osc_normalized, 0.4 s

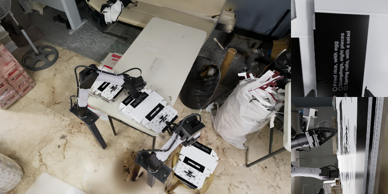R 281 -227 26, 22 97 -9, -3 -9 -100, 39. L 329 54 33, 22 -20 -96, -7 -98 19, 51. Camera -232 -437 1178, 44 33 -83, 60 -80 -1

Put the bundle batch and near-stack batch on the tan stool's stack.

[-0.006, 0.001, 0.000, 0.000, 0.000, 0.000, 0.15, 0.000, 0.006, 0.004, 0.005, 0.003, 0.005, -0.08]
